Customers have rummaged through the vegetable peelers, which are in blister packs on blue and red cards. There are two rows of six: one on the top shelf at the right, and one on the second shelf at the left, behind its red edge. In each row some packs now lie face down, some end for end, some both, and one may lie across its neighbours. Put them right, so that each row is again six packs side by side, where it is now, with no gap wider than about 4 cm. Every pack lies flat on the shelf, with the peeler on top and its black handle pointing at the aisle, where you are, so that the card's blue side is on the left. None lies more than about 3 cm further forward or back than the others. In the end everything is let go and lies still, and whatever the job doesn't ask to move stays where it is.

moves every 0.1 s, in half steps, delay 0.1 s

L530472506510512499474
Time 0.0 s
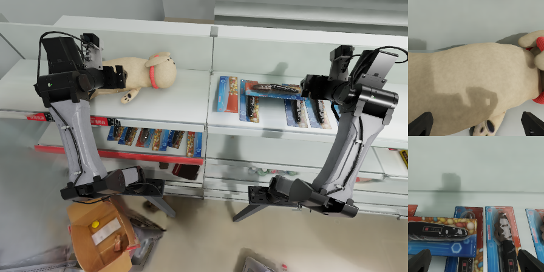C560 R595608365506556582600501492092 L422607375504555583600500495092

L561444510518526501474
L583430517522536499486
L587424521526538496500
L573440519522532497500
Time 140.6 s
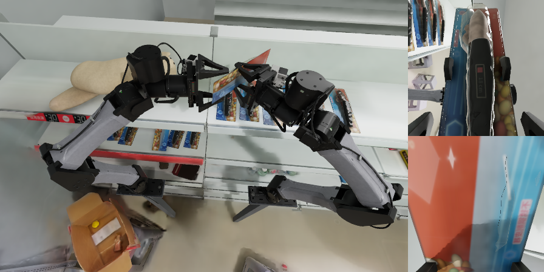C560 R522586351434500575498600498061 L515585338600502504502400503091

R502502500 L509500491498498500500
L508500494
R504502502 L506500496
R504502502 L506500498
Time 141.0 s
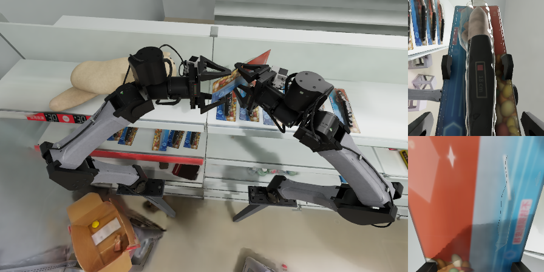C560 R522586351435500576498600497061 L516585337600502504502400503091

L504500500
L504500500498498500460
L504500500498498500460
L504500500498498500460
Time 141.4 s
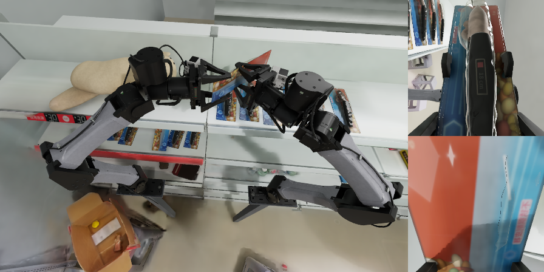C560 R522586351436500577497600497061 L516585337600502505502400503068

L502500500498498500460
L502500500498498500460
L502500502498498500460
hold
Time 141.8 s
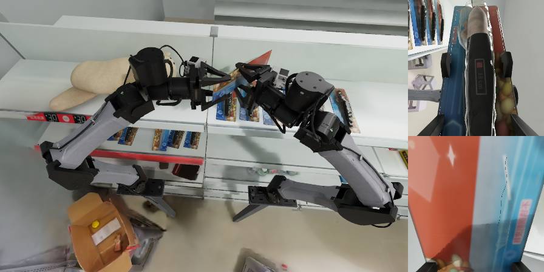C560 R523586351436501577497600497061 L516585337600502505502400503062

hold
hold
hold
hold
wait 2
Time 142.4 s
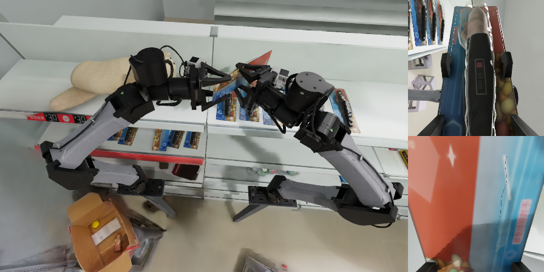C560 R523586351436501577497600497061 L517585337600502505502400503062

hold
hold
R498498500500500500518
R498498500500500500518
R498498500500500500516
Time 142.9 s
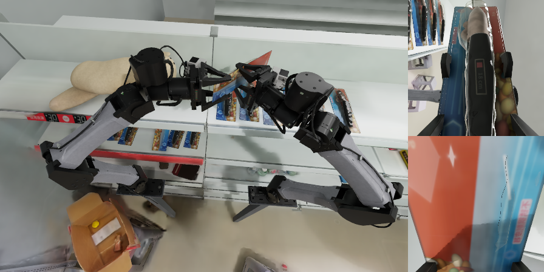C560 R522585351436500577496600497077 L517585337600502507502400505062

L500498496
R500504504 L498496494
R500504502 L498496494504504500490
R521502479500500498515 L498496492
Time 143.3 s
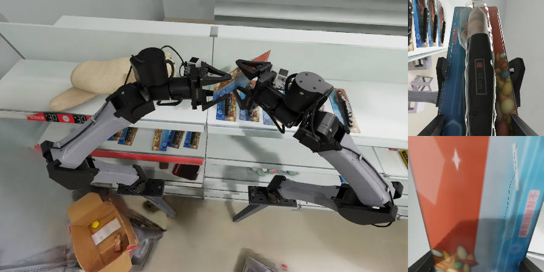C560 R522585351436500577496600497077 L517585338600502507502400505062

R541502453500500500515 L498498494
R547502447500500498508 L500502496
R540506459 L486518503516496507490
R521516485496502494500 L472534508529488512490
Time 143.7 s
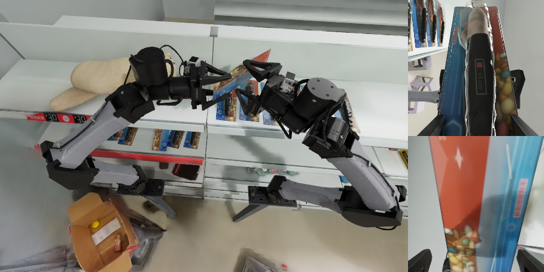C560 R527583345435496576493600499091 L517585338600502507502400504062

R506524500493502490500 L463554510539482520490
R500526500493500490500 L453570511542480525490
R500524500494500492500 L453580515544478529490
R500522500494500492500 L455588519544478533490
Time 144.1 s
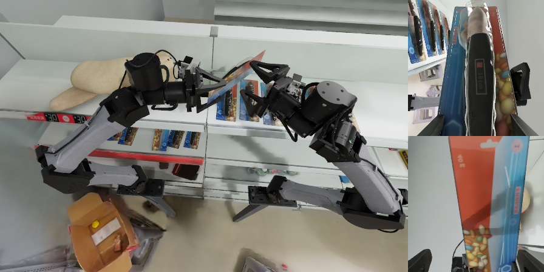C560 R529582344436496577493600500091 L512589337599506512508401486062

R500518500496500494500 L457596519544478535490
R500512500 L459598515544480537490
R500506500 L460598507545486539490
L464596498547492539490
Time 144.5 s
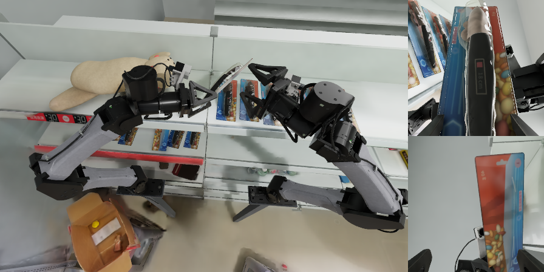C560 R529585344436499577495600498091 L507600338596516522523409466062

L469598486547500539490
L474598476545506539490
L479592459544514537490
L483586449542518533490
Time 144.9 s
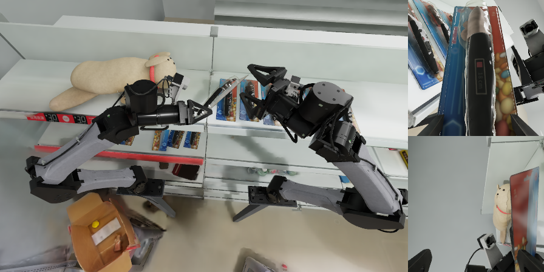C560 R529585344436500577496600497091 L503611334594525524535423446062

L482582439538524528490
L482576433536526524490
L485560455525518518490
L485558453525522516490
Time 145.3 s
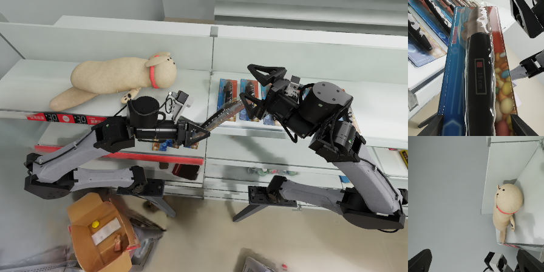C560 R528585344436500577496600497091 L502620323594531515531439427062

L485564449525524516490
L485560453519520515490
L483566451521522515490
L483574457525522514490
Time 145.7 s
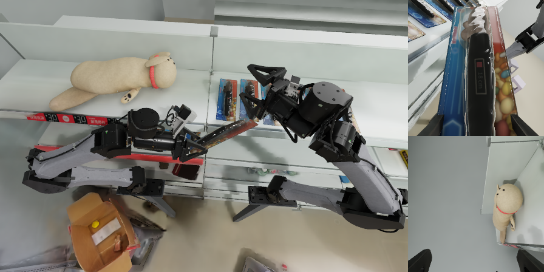C560 R528585344436500577496600497091 L501625314594534504522449417062

L484570467521518515490
L483580481521514517490
L484590493523508519490
L480610493525508522490
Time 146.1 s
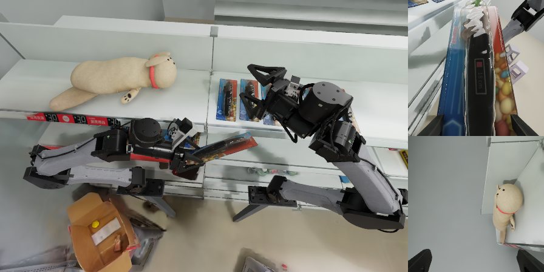C560 R528585344436500577496600497091 L499634308592539497515459410062

L478612505526504524490
L477606523525496522490
L476606536525492522490
L480582531521492519490
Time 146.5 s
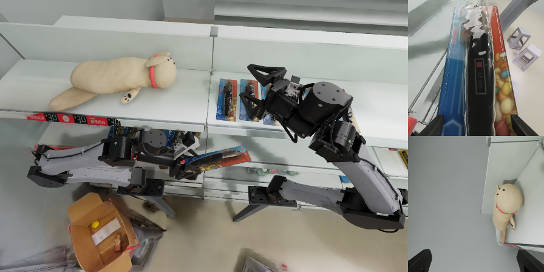C560 R528585344436500577496600497091 L496651308587549499515473405062

L476576540521488517490
L473576550523484517490
L466592560525480520490
L473572550519482517490
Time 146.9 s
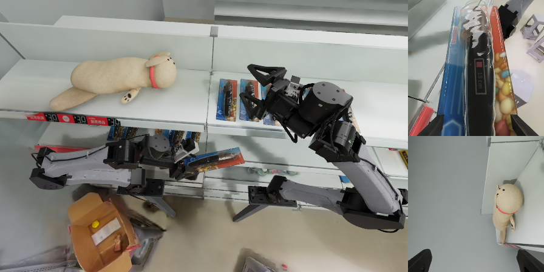C560 R528585344436500577496600497091 L493661313582556508520484403062

L469566552521482517490
L465566556525482516490
L460576563527478518490
L454574567529478520490
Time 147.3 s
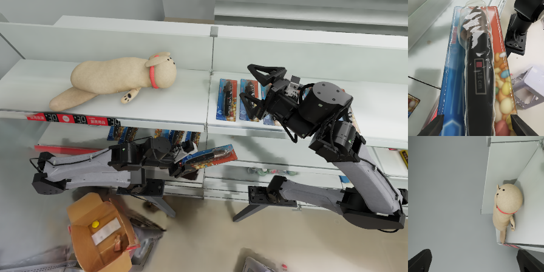C560 R528585344436500577496600497091 L490669318578560518526494404062

L450566571531476520490
L454554569529478516490
L450552569531478518490
L446548572535476520490
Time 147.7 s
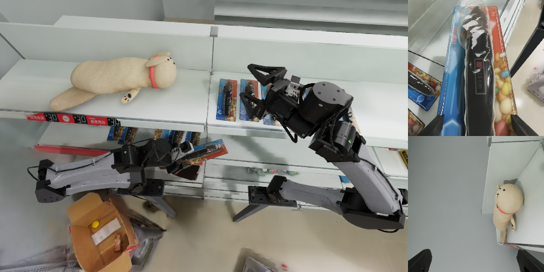C560 R528585344436499577496600497091 L483678327569564533535509407062

L452538561531480518490
L446532564533478518490
L438526570535476520490
L446524560529478516490
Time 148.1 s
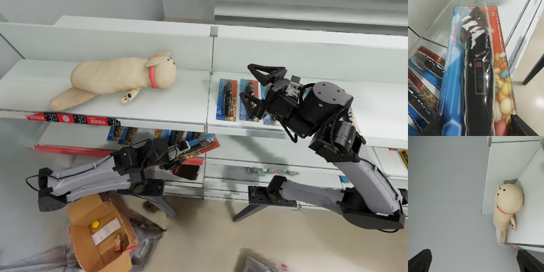C560 R528585344436499577496600497091 L475682337559563550543528414062

L440520558529476520490
L434516558532476524490
L443514550527478518490
L433510550527476522490
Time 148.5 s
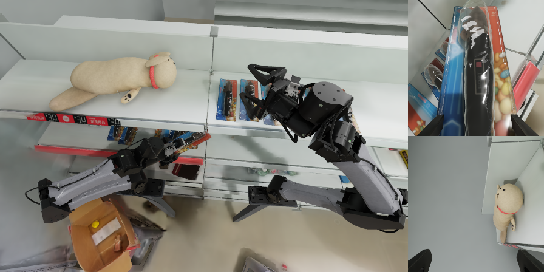C560 R528585344436499577496600497091 L468683344550560562547542422062

L427506551528476526490
L435506542523478523490
L426506539522478527490
L420506535520476531490
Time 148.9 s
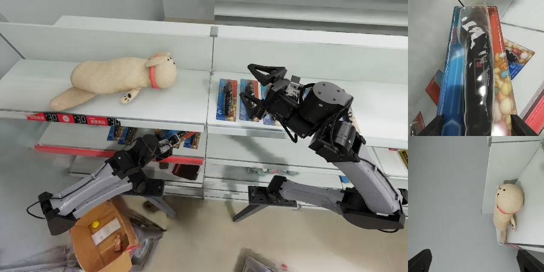C560 R528585344436499577496600497091 L459682351537556574550556433062

L426508531518476527490
L419510523514474529490
L419512517510476527490
L413512516508472528490
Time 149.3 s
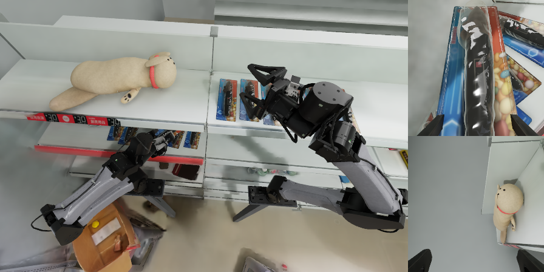C560 R528585344436499577496600497091 L448679356521550584550569447062

L436518506501480522490
L450524499497484518490
L452524497497484514490
L450520499499482512490
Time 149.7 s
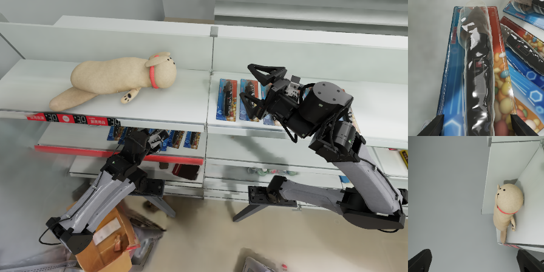C560 R528585344436499577496600497091 L440678358509548587549575454062

L456522497497484510490
L466524496495488508490
L472526496494488506490
L474524496496490504490
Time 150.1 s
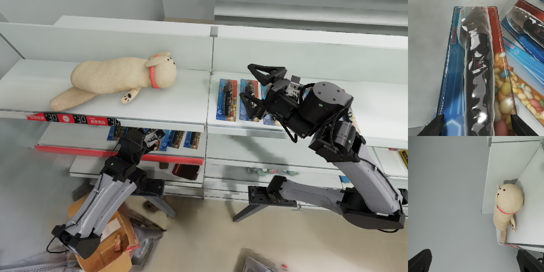C560 R528585344436499577496600497091 L434677359501546589548577459062

L476524496496490504490
L472524496496490502490
L480526495494492502490
L488528495494494500490
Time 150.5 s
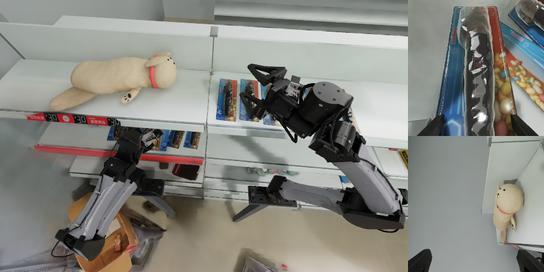C560 R528585344436499577496600497091 L431676359496545589549579462062

L498528494494498500490
L498528494494498500490
L498528494494498500490
L498528494494500498490
L498524494
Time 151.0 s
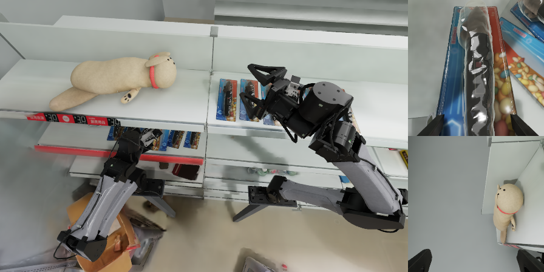C560 R528585344436499577496600497091 L430678359495546589549579462062

L498516496
L498508498
L498504498
hold
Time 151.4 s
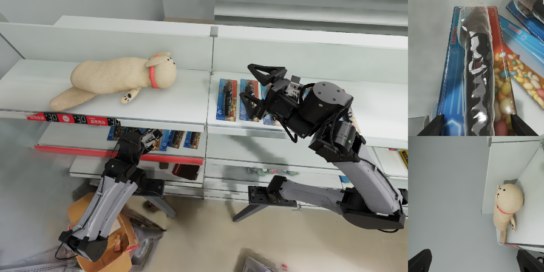C560 R528585344436499577496600497091 L430679358495547588549578461062

hold
hold
hold
L470500500500486500490
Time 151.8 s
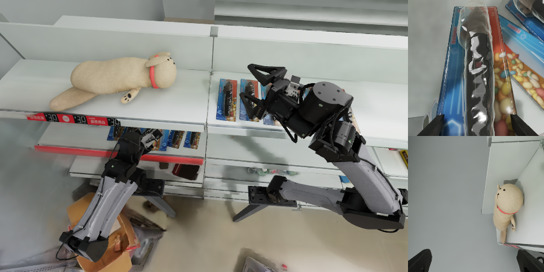C560 R528585344436499577496600497091 L430680358495547588549578461062

L438500498500472500490
L434500498500470502490
L435506494498472496490
L437512494495474490490
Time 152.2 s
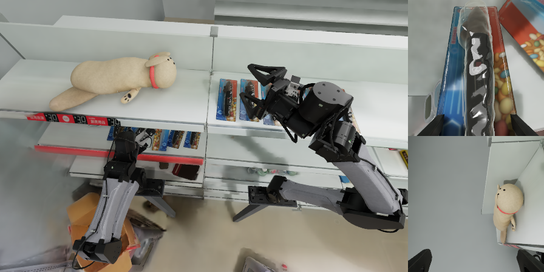C560 R528585344436499577496600497091 L420680358481548586556577470062

L454510497498482492490
L464516504497486482490
L475522512500492474490
L465524518506488464490
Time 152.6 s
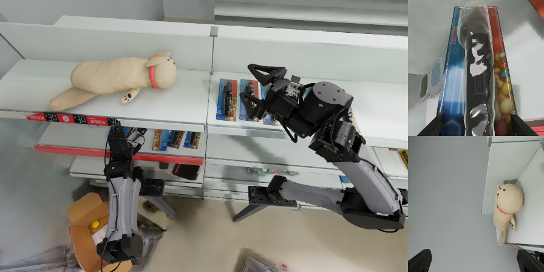C560 R528585344436499577496600497091 L409684355470554578568570478062

L468520526513490459490
L486514537521500455490
L495508544529504452490
L507506548531508452490
